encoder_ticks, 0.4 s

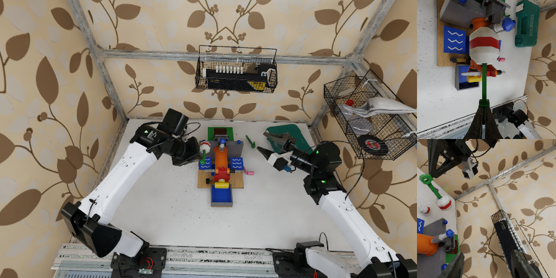R joints 8 61 46 20 -52 -61, 302 -132 355, 50 87 5, 36 -26 90, 54. L joints -29 83 93 -67 19 -45, 281 91 284, 29 -53 -80, 10 -81 57, 5. Camera -128 51 879, 64 1 -77, 3 -100 1
2141,2741,2574,2270,1451,1358,54,1718,2996,3108,1286,2266,1536,5

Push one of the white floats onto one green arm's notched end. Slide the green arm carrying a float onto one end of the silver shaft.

1957,2669,2573,1761,1391,1426,55,1617,3037,3019,1329,1950,1561,0
